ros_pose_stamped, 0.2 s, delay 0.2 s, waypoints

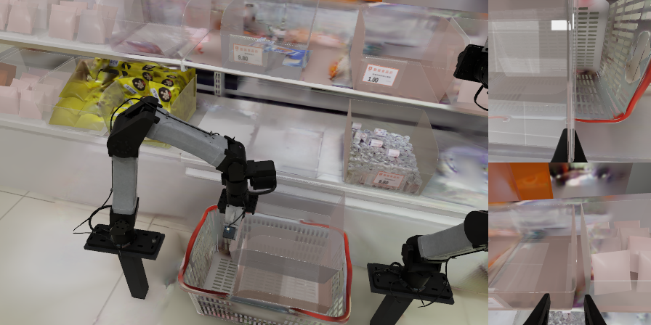R 237 -402 830, 98 -6 -21, -7 -99 -7, 36. L 91 81 358, 13 -7 -99, 9 99 -6, 3. Camera -555 11 1118, 76 8 -64, 14 -99 4
right_pose: {position: {x: 0.2374, y: -0.4016, z: 0.8301}, orientation: {x: -0.776, y: 0.051, z: -0.628, w: 0.003}}
right_gripper: {position: 0.0359}
left_pose: {position: {x: 0.0906, y: 0.0815, z: 0.3579}, orientation: {x: 0.043, y: 0.997, z: -0.030, w: 0.064}}
left_gripper: {position: 0.0029}

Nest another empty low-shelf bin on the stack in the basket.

right_pose: {position: {x: 0.2376, y: -0.4017, z: 0.8306}, orientation: {x: -0.776, y: 0.048, z: -0.629, w: 0.004}}
right_gripper: {position: 0.0358}
left_pose: {position: {x: 0.0847, y: 0.0808, z: 0.3332}, orientation: {x: 0.035, y: 0.998, z: -0.030, w: 0.037}}
left_gripper: {position: 0.0000}
